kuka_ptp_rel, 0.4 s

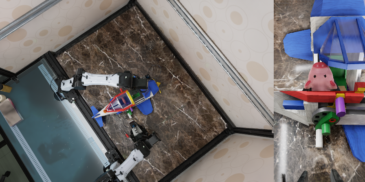R joints 4 79 40 -39 -43 -76, 232 -176 96, 10 70 -71, 99 -13 2, 31. L joints -39 130 130 -82 -3 -30, 371 19 159, 14 -4 -99, -16 -99 2, 21. Camera 262 -157 1346, 9 12 -99, 81 -59 0

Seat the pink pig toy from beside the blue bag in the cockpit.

R: GRIP(29.7)
L: PTP_REL {A1 -2.06, A2 3.76, A3 4.04, A4 -0.41, A5 -0.05, A6 -2.20}
L: GRIP(17.1)
